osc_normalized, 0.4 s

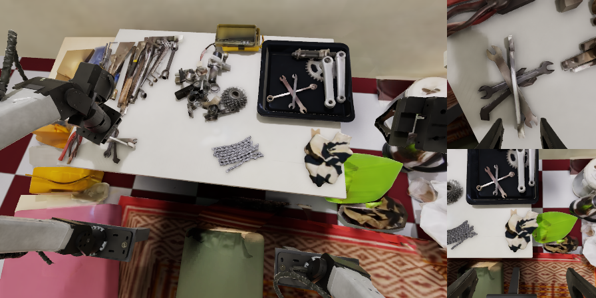R 274 -347 308, 47 1 -88, 0 -100 -1, 93. L 305 318 75, 11 30 -95, 93 -36 0, 40. Camera 102 -84 618, 32 9 -94, 12 -99 -6

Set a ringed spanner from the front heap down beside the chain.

[0.000, 0.000, 0.000, 0.000, 0.000, 0.000, -1.00, 0.002, -0.003, -0.019, 0.001, 0.008, 0.028, 0.17]
